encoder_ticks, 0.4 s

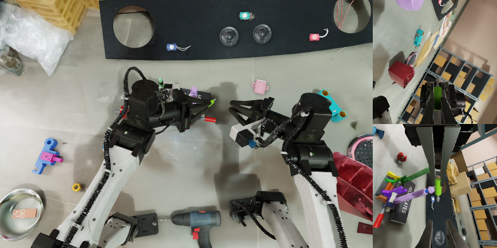R joints -11 55 48 -22 -57 -87, 286 -144 298, 64 72 -27, 50 -12 86, 18. L joints -27 83 64 -4 49 -98, 303 -71 298, 19 -95 -26, 48 -14 87, 9. Camera 87 17 829, 30 -5 -95, -15 -99 0
1920,2668,2594,1795,1405,1054,18,1737,2992,2775,2001,2607,930,9

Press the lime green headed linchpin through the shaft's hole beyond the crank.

1906,2665,2598,1765,1399,1075,19,1728,2978,2760,1998,2564,965,0
